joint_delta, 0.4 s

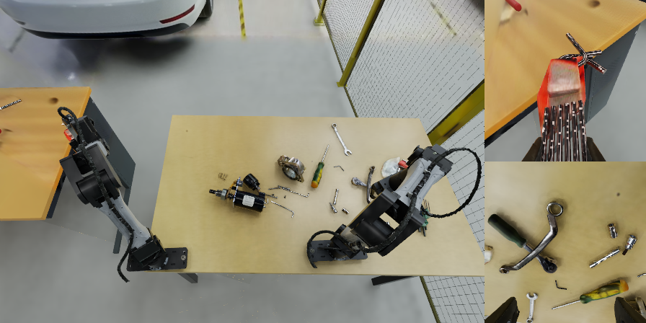R joints -50 74 62 -74 -9 107, 157 -461 156, 16 4 -99, -38 92 -3, 76. L joints 31 116 73 10 -20 -5, 446 640 118, 50 70 -51, 76 -63 -12, 32. Camera -185 38 957, 52 -3 -86, -5 -100 1

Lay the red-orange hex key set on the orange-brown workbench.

R328672583548569586501 L559740866345400360468
